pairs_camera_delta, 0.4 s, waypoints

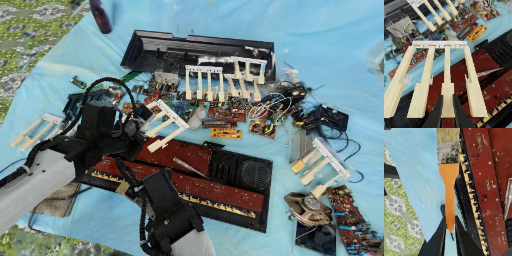R -78 234 553, -27 31 91, 50 -76 41, 16. L -145 28 624, 45 -7 89, 70 64 -31, 15. Camera 682, 0 -49 -87

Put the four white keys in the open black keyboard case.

R: position x=-62 y=+10 z=+10 rotation rx=+0.9 ry=-9.4 rz=-11.6 grip=-16 | L: position x=-5 y=-6 z=-4 rotation rx=-2.3 ry=-5.5 rz=-8.9 grip=-15
